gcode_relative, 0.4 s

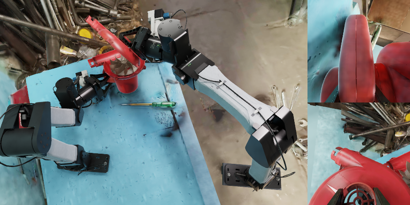R 382 152 289, 37 89 -26, 4 -30 -95, 41. L 331 251 68, 72 -61 -33, 43 3 90, 38. Camera 46 12 881, 24 6 -97, 8 -100 -4

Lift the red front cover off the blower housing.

T1 G91 G1 X-3.3 Y-4.6 Z6.8 A2.7 B3.8 C-2.3 S0.0
T2 G91 G1 X0.0 Y0.0 Z0.0 A0.0 B0.0 C0.0 S0.0
